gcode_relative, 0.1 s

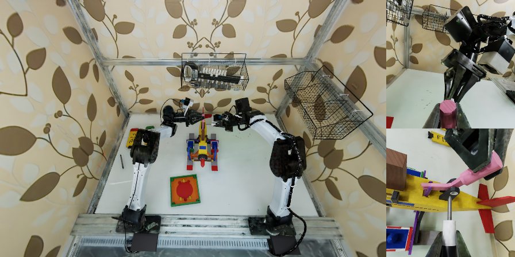R 468 -71 195, 29 77 -57, 90 -1 44, 13. L 486 5 241, -4 -100 8, -98 5 20, 15. Camera -124 31 871, 64 3 -77, 2 -100 -2

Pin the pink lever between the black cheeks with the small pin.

T1 G91 G1 X1.0 Y0.6 Z0.6 A0.0 B0.0 C-0.3 S0.0
T2 G91 G1 X0.0 Y0.0 Z0.0 A0.0 B0.5 C-0.2 S0.0
